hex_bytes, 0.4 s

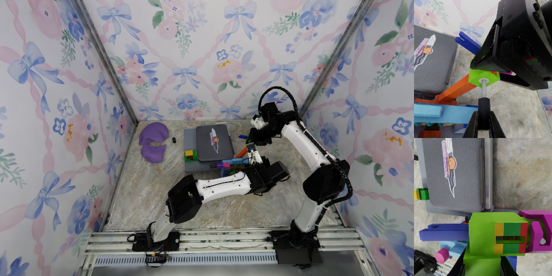R 213 678 506, -38 90 21, 93 37 8, 30. L 217 673 423, 7 39 92, 93 -36 8, 13. Camera 900, 0 78 62, 100 0 0

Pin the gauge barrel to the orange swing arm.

800800800800800800D0F82F7FD86B800800800FFF
